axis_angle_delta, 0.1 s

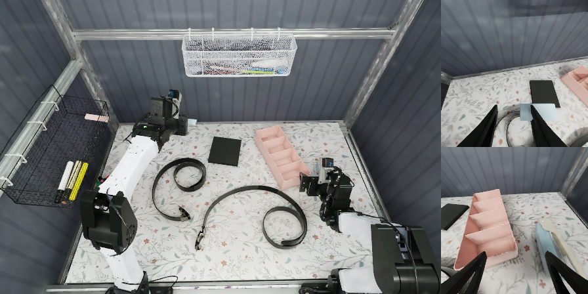R 384 -308 97, 91 3 -42, 1 -100 -4, 94. L 527 193 258, 80 -16 -58, -19 -98 0, 50. Camera -111 44 898, 62 0 -78, -1 -100 -1

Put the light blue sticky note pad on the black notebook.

right position: 0.0 0.0 0.0
left position: 2.2 -4.2 -5.3; rotation: 0.28 0.31 0.91 1.4; gripper: 3.9
